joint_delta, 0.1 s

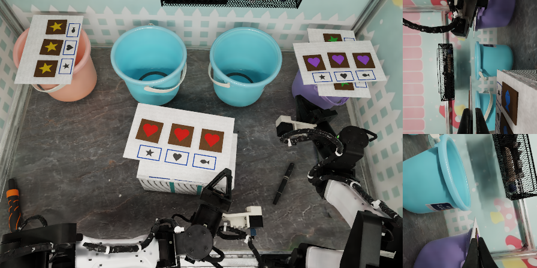R joints -13 83 31 51 -33 -76, 409 -298 213, 93 37 -3, 11 -21 97, 0. L joints -83 98 46 51 -57 91, 200 -90 214, 91 -41 0, 0 1 -100, 2. Camera 3 -1 873, 42 -4 -91, -1 -100 5

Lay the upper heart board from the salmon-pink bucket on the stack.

R496499521482559443500 L471540523524471497498
